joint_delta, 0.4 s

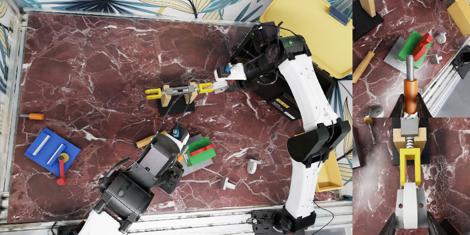R joints 14 140 139 -86 -26 -83, 449 -118 115, -8 44 -89, 99 13 -2, 40. L joints -40 64 60 -51 17 -13, 188 83 201, 20 -57 -80, -58 -73 37, 16. Camera 153 197 857, 23 -18 -96, -4 -98 17

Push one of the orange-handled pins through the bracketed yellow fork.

R500500500500500500460 L566603509802531187484
